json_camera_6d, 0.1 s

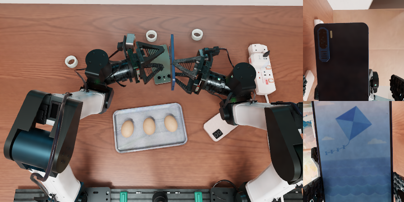R 71 -91 666, -94 -31 11, -1 35 94, 75. L 25 -123 668, 94 -31 12, 1 -33 -95, 95. Camera 785, 1 -32 -95
{"right": {"position": [0.071, -0.091, 0.666], "rotation": [0.330, -0.884, 0.331, -0.006, 0.348, 0.937], "gripper": 0.075}, "left": {"position": [0.025, -0.123, 0.668], "rotation": [-0.330, -0.894, 0.304, 0.010, -0.326, -0.945], "gripper": 0.095}}

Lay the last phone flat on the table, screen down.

{"right": {"position": [0.071, -0.091, 0.666], "rotation": [0.330, -0.884, 0.330, -0.006, 0.348, 0.937], "gripper": 0.070}, "left": {"position": [0.038, -0.128, 0.679], "rotation": [-0.353, -0.885, 0.303, 0.019, -0.331, -0.943], "gripper": 0.096}}
